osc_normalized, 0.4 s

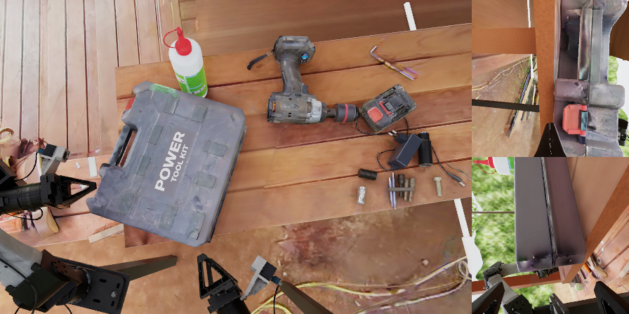R 106 46 56, 72 67 -16, -12 -11 -99, 93. L 209 356 5, 41 -90 -15, 5 -15 99, 0. Camera 157 -1 769, 25 5 -97, 22 -98 0

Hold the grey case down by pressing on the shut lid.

[0.000, 0.000, 0.000, 0.000, 0.000, 0.000, -1.00, -0.001, 0.001, 0.001, -0.003, 0.003, 0.005, 1.00]
